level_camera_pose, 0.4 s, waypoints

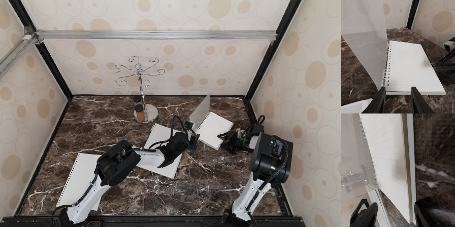R 280 853 525, -58 61 54, 41 79 -45, 55. L 135 820 540, 63 29 72, 78 -17 -61, 39. Camera 886, 1 77 64, 100 -1 0
R570713381442561554541579455055 L534705385563529572578483439039

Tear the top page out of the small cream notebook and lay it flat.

R568713381440560553543580457056 L534705385563529572578484439040
